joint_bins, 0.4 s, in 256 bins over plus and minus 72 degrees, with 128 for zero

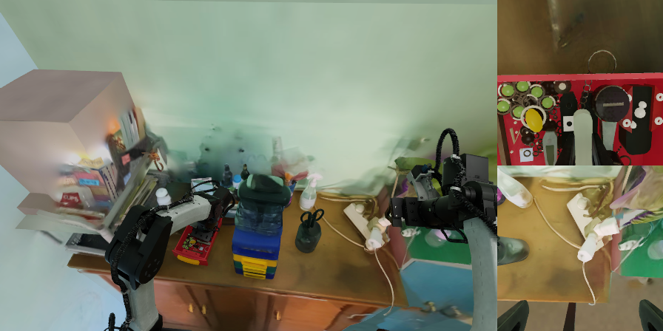R joints -13 77 98 -84 -5 -12, 275 -360 301, 46 -2 -89, -1 -100 1, 94. L joints -23 109 70 -49 -22 -102, 338 232 28, 18 33 -93, 97 -21 11, 14. Camera -88 29 831, 70 5 -71, 7 -100 0

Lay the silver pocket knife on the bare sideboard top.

128 128 128 128 128 128 255 130 108 132 108 131 140 0
